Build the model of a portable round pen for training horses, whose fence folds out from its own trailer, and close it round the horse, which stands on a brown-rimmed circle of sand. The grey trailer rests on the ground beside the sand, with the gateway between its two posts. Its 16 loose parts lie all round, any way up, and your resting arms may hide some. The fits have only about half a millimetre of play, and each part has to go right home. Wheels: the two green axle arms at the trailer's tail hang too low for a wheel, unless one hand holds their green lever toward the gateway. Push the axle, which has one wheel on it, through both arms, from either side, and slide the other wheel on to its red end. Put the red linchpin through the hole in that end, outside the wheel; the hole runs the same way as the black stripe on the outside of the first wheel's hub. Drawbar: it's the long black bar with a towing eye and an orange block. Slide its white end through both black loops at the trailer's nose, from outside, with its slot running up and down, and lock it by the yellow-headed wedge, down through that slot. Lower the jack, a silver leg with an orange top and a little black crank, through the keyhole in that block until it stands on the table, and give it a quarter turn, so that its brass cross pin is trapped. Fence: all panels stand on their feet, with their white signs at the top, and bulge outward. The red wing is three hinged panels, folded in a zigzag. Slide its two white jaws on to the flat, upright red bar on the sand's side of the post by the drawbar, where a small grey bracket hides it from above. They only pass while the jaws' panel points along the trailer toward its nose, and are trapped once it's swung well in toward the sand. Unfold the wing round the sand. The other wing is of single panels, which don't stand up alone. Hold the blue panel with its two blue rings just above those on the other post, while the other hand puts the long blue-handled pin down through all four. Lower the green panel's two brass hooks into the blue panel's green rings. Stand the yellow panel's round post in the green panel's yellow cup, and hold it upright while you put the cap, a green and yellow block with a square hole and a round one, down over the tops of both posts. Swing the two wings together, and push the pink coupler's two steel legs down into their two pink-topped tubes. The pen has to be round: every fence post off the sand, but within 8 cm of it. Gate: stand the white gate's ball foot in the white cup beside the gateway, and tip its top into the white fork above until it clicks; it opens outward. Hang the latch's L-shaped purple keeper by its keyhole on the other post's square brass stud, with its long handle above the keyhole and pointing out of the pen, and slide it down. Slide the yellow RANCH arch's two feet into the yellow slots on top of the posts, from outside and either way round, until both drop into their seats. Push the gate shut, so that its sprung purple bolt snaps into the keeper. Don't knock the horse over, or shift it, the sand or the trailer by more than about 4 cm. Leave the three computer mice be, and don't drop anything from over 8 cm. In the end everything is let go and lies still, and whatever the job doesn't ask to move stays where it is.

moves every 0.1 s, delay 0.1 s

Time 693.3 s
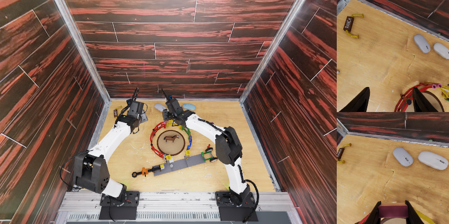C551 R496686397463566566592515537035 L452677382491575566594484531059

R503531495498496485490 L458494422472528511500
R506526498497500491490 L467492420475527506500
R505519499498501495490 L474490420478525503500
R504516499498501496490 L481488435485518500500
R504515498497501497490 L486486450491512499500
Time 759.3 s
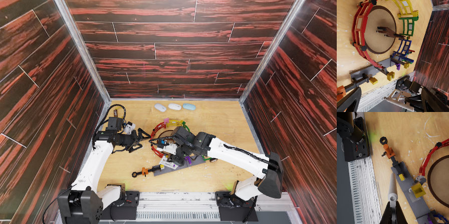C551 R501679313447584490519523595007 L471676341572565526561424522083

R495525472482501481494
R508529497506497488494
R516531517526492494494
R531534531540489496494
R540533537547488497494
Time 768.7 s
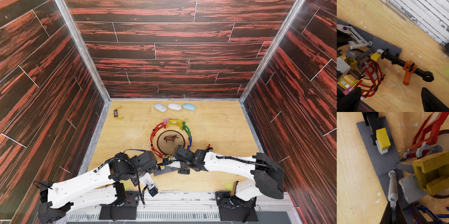C551 R514708319467592522507479598007 L477686304524594523422533447083

R500504500
R500504500
R500502500
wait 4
R500500501
R500500502498501499494
R500499503496500498494
R499498503494500498494
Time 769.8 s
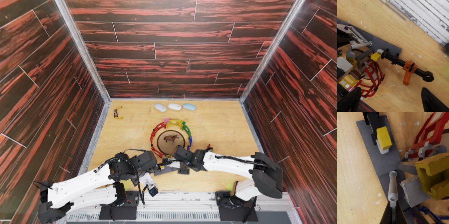C551 R514709319468592521507480598007 L477686304524594523422533447083

R499499504492500498494
R499499504491499498494
R499499504491499498494
R499499503491499497494
R498499503491499497494
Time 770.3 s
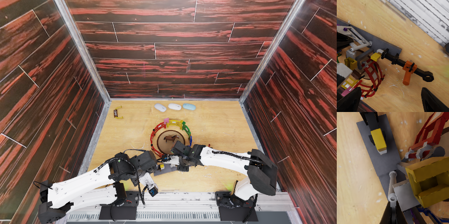C551 R514709321471595512506489599007 L477686304524594523422533447083

R499499503492499497494
R499499503492499498494
R499499503492499499494
R499500503492500499494
R499500503493500498494
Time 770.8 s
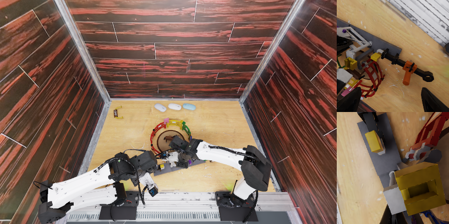C551 R513708322474596503506499600007 L477686304524594523422533447083

R499500503496493499494
R499500503498487500494
R499500504499483500494
R499500505499481500494
R499500504499483500494
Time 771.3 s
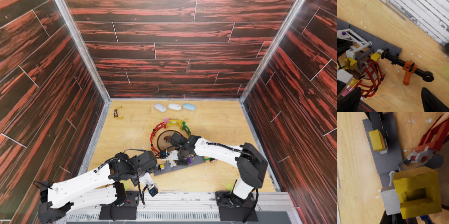C551 R513708323475597497494502600007 L477686304524594523422533447083

R499500503499485501494
R499500503499488501494
R499500503499490500494
R499500502499490500494
R499500502499491500494
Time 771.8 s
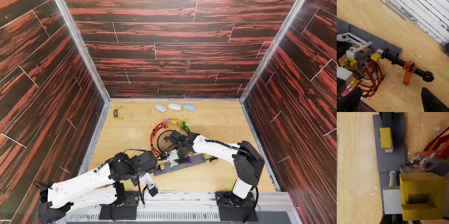C551 R513708324475597492478502597007 L477686304524594523422533447083

R499500502499493500494
R499500502498494500494
R499500500498498500494
R499499498499500501494
R499500498
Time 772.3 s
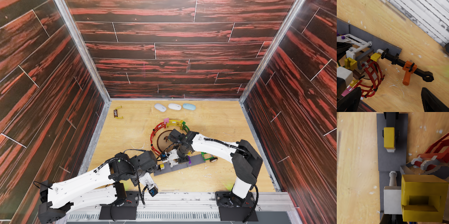C551 R513708325476597491473503596007 L477686304524594523422533447083

R499500498
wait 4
R499500499499500501518
R499500499499500501518
R499499499500500501514
R501499497
R502500497
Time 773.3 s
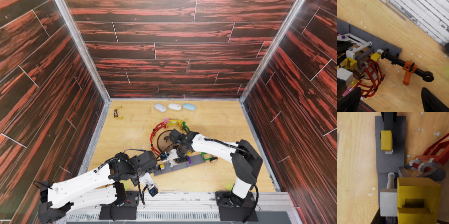C551 R512708325475596491473501596023 L477686304524594523422533447083

R502499498
R502499498
R502498497
R501498498
R501499498
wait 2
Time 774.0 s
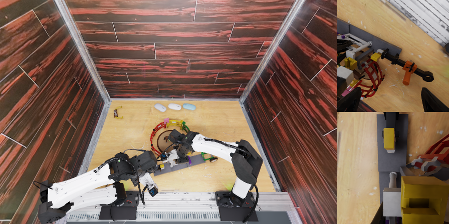C551 R513709325475596490473503596023 L477686304524594523422533447083

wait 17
R506492499499501498500 L500500500500499500500
R512484498497501496500 L501500500499498499500
R515469501497503496500 L508495513498486496474
R516457505498505497500 L514489526496475494474
R523454516500514499537 L521482548495462490486
R530457525500522499537 L528476565495453486500
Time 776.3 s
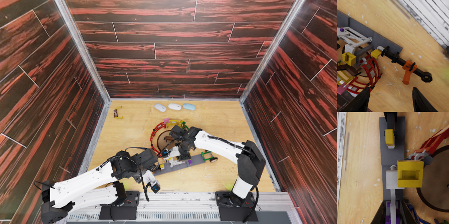C551 R515699326476597490476504597032 L477686308521595523430531436058

R544467535500532499519 L525477575496450484500
R553475542500539498500 L521479579497450483500
R562481541501543498500 L511483581498451483500
R566483539501545498500 L505488582499453484500
R571486532501546498500 L496493582499455484500
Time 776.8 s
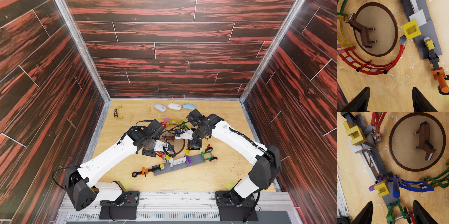C551 R533684342471596505520501598059 L483681338514595528488530405058

R574489526500547498500 L490496581500457485500
R577492518499548498500 L482499580501458485500
R577491514500549499500 L477501579501459486500
R579492507500550499500 L470505576502461486500
R579492502500551500500 L466506574503462487500
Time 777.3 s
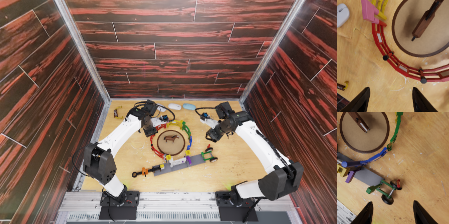C551 R563676351477594525574500567059 L475684368509594532544525414058

R578493495501550500500 L459510569503463487500
R575493489501549500500 L456511568504464488500
R562495487501541500500 L450513564504465488500
R551497487501532499500 L447514561505465489500
R531503492500519499500 L443516555505466489500
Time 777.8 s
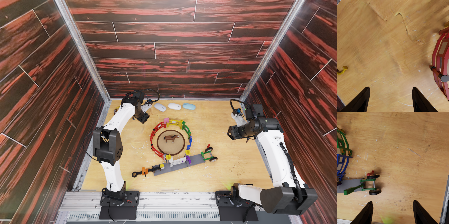C551 R591669348494592539599501512059 L456692393503594534582517445058

R517507496498510498500 L440518552505467489500
R508508500498505498500 L436520547506468490500
R506508501498503498500 L434522544506468490500
R505508501498503498500 L432523538506469491500
R505507502498502497500 L430523535507469491500
